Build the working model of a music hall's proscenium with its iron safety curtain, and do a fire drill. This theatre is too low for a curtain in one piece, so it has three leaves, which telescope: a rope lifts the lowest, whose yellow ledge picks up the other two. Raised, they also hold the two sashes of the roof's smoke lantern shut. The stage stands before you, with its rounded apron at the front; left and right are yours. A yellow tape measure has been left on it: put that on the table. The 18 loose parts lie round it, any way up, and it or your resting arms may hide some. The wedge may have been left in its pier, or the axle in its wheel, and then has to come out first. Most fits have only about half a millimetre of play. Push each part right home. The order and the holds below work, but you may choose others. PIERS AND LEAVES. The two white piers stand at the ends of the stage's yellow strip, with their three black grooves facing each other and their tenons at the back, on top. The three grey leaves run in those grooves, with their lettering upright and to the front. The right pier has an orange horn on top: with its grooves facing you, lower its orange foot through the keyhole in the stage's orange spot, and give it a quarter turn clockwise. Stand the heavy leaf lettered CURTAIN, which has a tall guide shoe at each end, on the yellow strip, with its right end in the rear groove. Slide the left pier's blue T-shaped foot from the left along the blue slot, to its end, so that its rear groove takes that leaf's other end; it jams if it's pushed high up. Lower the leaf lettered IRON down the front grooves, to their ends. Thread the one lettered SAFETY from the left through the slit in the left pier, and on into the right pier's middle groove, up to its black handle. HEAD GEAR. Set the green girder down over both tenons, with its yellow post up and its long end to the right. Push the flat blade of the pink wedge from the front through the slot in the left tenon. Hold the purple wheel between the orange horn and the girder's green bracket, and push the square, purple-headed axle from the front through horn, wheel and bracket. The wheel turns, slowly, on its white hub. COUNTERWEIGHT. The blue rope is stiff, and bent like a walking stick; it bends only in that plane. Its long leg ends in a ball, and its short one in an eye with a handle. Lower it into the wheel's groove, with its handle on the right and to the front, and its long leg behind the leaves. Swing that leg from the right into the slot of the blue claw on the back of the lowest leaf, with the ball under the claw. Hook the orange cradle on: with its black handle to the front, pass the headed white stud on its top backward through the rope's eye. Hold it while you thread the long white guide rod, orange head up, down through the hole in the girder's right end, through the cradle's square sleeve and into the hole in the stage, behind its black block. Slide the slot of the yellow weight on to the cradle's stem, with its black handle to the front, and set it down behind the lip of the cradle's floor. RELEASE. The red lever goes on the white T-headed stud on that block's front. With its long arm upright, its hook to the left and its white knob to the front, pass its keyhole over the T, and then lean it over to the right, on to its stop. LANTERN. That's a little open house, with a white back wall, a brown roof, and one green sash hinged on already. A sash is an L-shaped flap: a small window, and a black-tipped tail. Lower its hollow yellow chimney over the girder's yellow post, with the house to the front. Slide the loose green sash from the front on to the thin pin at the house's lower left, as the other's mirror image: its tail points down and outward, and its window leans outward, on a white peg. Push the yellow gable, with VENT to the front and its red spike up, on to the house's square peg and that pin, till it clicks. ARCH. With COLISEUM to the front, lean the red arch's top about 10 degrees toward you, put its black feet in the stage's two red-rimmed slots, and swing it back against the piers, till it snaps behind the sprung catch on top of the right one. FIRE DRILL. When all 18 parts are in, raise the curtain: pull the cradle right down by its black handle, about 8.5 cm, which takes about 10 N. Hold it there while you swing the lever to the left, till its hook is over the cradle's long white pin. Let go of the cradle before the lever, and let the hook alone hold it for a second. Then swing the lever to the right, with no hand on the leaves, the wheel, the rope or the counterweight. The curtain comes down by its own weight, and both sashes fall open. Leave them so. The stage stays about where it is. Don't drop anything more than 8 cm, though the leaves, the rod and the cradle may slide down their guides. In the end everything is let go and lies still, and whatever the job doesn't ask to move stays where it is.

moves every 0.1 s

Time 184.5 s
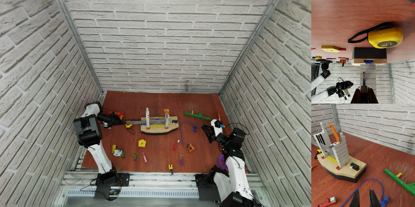C552 R578677345438522575577501564014 L445702364579561503496500600011

L530500502
L534500503
L534501503
L533502503
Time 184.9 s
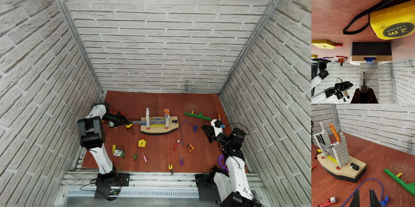C552 R578677345438522575577501564014 L456702365579561504496499600011

L533502503
L532502503
L522502503
L519502503
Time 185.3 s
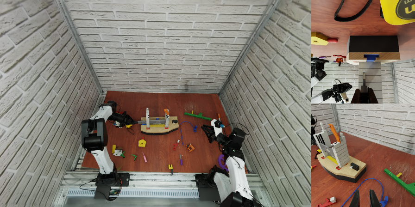C552 R578677345438522575577501564014 L465702365579561503496499600011

L517503502
L517502503
L516501503
L511501502
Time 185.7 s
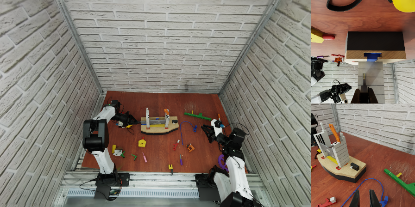C552 R578677345438522575577501564014 L470702365579562503496500600011

L508501502
L508501502
L509501502
L510501503
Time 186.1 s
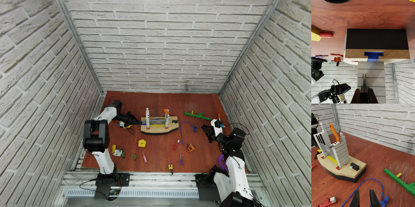C552 R578677345438522575577501564014 L473702365579561503496500600011

L510501503
L507501502
L504501502
L501501502
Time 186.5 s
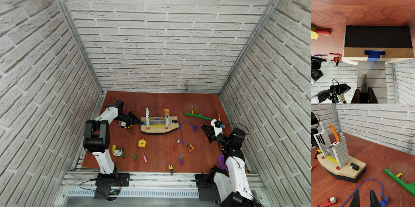C552 R578677345438522575577501564014 L475702365579561503495501600011

L501501502
L500501502
L500501502
L500501502
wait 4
L502501501
L504502501500500501490
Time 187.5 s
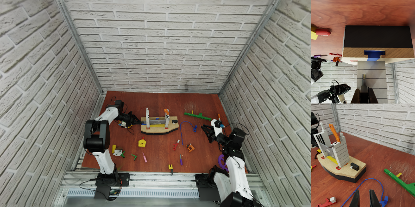C552 R578677345438522575577501564014 L475702365579561503496500600011

L505502500
L504501501
L502502501
L501501501
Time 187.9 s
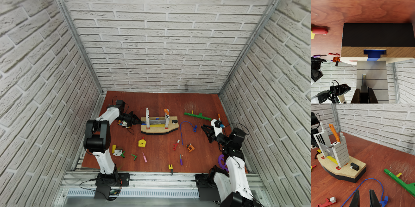C552 R578677345438522575577501564014 L477702366579561503496500600011

L501501500
L501501500
L502501500
L502501500
